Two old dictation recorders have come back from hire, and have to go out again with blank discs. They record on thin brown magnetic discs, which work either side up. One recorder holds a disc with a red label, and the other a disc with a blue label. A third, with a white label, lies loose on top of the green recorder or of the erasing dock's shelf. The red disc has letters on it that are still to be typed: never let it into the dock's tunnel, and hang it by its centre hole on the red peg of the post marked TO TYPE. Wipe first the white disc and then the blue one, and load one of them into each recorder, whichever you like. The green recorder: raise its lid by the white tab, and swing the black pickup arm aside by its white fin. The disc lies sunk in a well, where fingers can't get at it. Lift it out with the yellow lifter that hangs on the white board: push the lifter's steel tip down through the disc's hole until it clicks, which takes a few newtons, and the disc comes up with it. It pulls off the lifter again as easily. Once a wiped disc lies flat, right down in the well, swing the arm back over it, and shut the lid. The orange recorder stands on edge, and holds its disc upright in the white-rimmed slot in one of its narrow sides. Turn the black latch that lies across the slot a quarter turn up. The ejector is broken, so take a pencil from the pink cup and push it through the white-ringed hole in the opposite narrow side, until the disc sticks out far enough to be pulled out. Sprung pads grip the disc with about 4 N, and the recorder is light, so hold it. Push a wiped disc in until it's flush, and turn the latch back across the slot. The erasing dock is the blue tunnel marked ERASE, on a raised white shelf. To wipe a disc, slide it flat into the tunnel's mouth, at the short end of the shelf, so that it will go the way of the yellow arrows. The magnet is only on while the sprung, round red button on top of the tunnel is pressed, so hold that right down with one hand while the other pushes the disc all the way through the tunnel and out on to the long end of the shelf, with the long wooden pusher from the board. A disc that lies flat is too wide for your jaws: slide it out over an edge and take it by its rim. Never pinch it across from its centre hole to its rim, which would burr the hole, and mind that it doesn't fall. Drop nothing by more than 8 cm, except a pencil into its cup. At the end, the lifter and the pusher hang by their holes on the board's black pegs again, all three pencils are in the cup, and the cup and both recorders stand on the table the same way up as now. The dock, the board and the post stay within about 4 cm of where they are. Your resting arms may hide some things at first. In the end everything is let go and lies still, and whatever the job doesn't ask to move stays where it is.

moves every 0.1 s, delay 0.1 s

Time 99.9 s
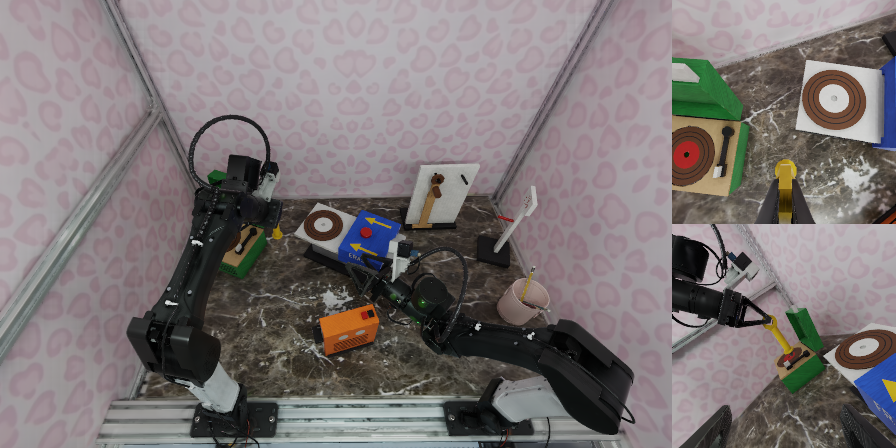C551 R512657350424491564548559565077 L456652384515578561596502474008

R508507498486500507507 L473508520501494499492
R508507498485500508507 L471507521501494499492
R508506498483500509500 L464508524502493499492
R508505498487501507500 L470508520501494499493
